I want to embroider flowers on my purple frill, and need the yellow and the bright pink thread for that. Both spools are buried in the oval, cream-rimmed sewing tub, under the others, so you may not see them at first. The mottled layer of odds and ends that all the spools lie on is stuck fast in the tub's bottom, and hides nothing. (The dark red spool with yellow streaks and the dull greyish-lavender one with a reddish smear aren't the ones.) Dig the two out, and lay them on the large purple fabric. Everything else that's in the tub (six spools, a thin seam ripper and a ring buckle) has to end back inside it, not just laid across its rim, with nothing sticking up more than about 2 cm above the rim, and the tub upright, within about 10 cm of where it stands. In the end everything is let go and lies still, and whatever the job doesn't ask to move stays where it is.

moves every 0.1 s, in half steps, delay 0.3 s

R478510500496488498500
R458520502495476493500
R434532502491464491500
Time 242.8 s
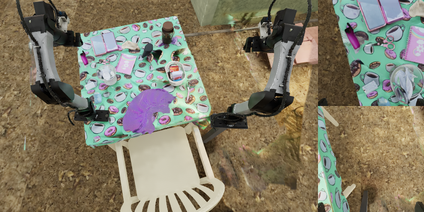C569 R615674390503588548600498498093 L394675398503590544600498499093

R424536501489456489500
R421534503491454487500
R423534503491454487500
R423538505489454487500
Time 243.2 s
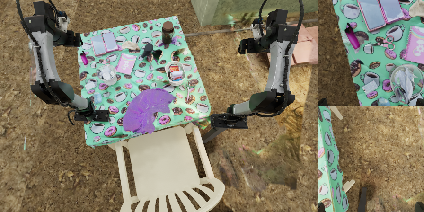C569 R608678390499590544599496510093 L394675398503590544600498499093

R425540507489454485500
R423542507489452485460
R423544505489452487460
R425542505489452487462
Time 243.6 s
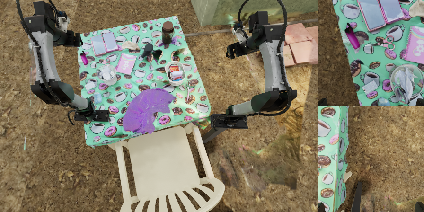C569 R594683390494592538593492535093 L394675398503590544600498499093

R425544505489452487483
R423544503489452487490
R423546503489452487500
R423546503489450487500
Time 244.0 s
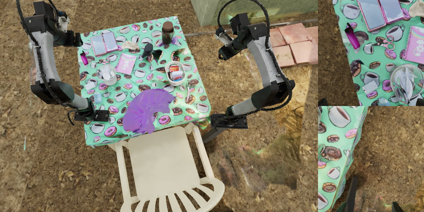C569 R581689391491595530581490558042 L394675398503590544600498499093

R423544503489450487500
R421542503491450487500
R421536505493450489500
R445522505497464494500
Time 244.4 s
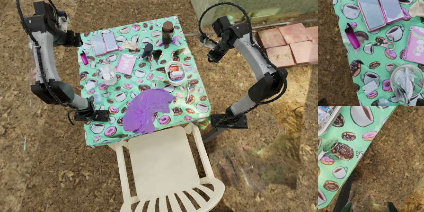C569 R567699391492598519560490579036 L394675398503590544600498499093

R445524505497464494500
R439528504497460494500
R447522503496466496500
R442530500495462493500
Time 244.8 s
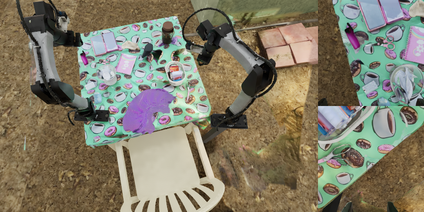C569 R557705391493599513543491590036 L394675398503590544600498499093

R440534500493460493500
R448524499494466495500
R442532496493462493500
R442534495493460491500
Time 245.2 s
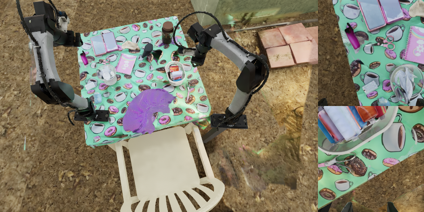C569 R549709392494599510528492596036 L394675398503590544600498499093

R450526497493466493500
R455532492491466491500
R463528492491470491500
R463524492493470493500
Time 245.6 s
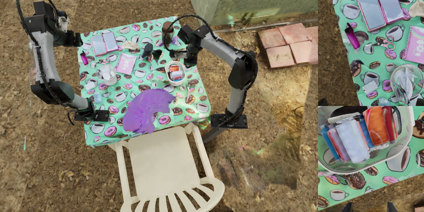C569 R540714393495600507510493599036 L394675398503590544600498499093

R469524487491472493500
R483518484493480493500
R487514487493484493500
R489512487493486493500
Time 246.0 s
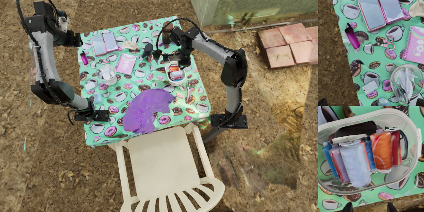C569 R532719394497600505496495600036 L394675398503590544600498499093

R487514489493486493500
R487516487491486491500
R489516485491486491500
R489514485491486491500
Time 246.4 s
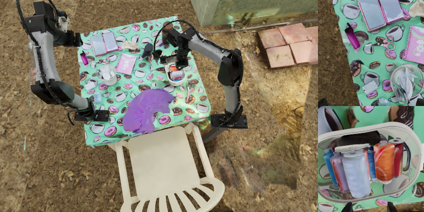C569 R529721394497600505490495599036 L394675398503590544600498499093

R496512484491486491500
R501510486493490493500
R505508484493492493500
R507506485493494493500
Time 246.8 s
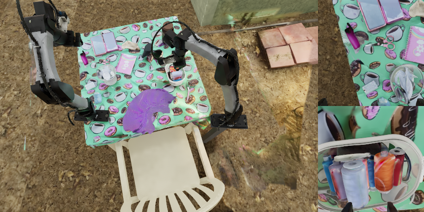C569 R526723394498600503484497599036 L394675398503590544600498499093

R507506485493496493500
R507506485493496493500
R505506486494496495500
R503504490496498498500
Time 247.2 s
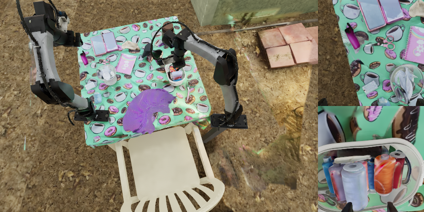C569 R526723394499600503482497598036 L394675398503590544600498499093

R501500494
hold
hold
hold
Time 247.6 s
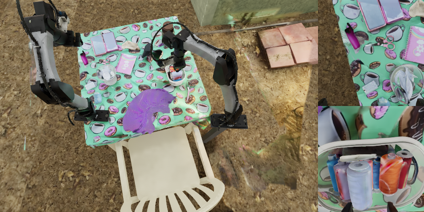C569 R527723393501600501481499598036 L394675398503590544600498499093

hold
R502500496492498499500
R509500491484496500500
R513500489476494500500
R513500489478496500500
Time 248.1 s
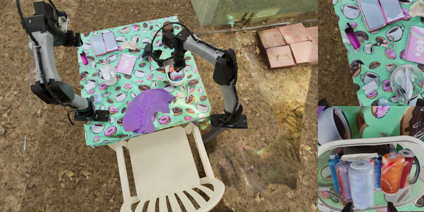C569 R527723392501600500481500598036 L394675398503590544600498499093

R510498497478496504500
R506498501475494508500
R504498500479496508500
R506500497485498505500
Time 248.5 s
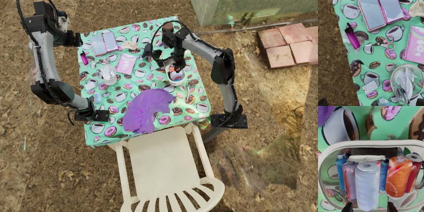C569 R527724391501600492478508597036 L394675398503590544600498499093

R509498491490498501500
R507496493494500501500
R504498496
R504498498
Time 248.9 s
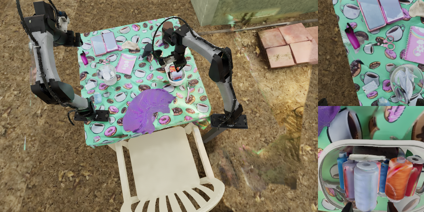C569 R527724392499599484476515596036 L394675398503590544600498499093

R504498498
R504498498
R504498500
hold
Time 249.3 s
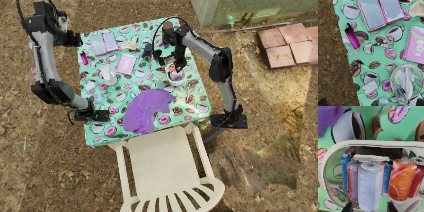C569 R527724391498598482475517595036 L394675398503590544600498499093

hold
hold
hold
R500512500
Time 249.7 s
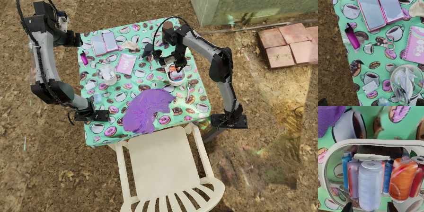C569 R528724391498598482476517595036 L394675398503590544600498499093

R500522502500504500500
R498522504
R493520505504504504500
R491518507504504504500
R492520503504504504500
R489506507506504505500
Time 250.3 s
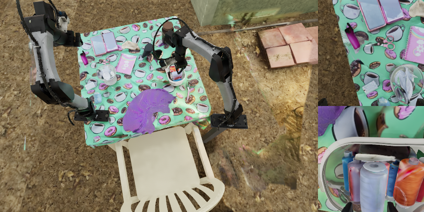C569 R529727390500598480476520595036 L394675398503590544600498499093

R491506505506504505500
R492506503506504505500
R494510501506504503500
R492504501506504505500
